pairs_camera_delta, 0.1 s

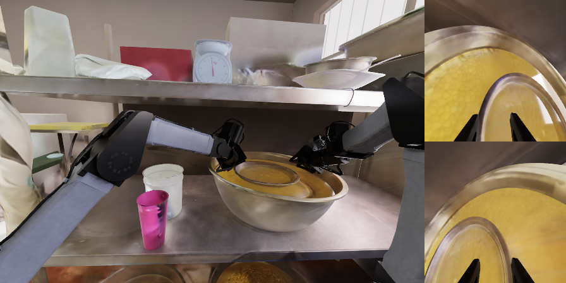R 356 88 659, -28 25 93, 80 60 8, 36. L 97 83 667, 30 25 92, 84 -52 -13, 36. Camera 391, 3 -98 -19

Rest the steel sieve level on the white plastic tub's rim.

R: position x=+0 y=+0 z=+0 grip=-1 | L: position x=-2 y=+7 z=+3 rotation rx=-0.8 ry=-0.6 rz=+0.3 grip=-1
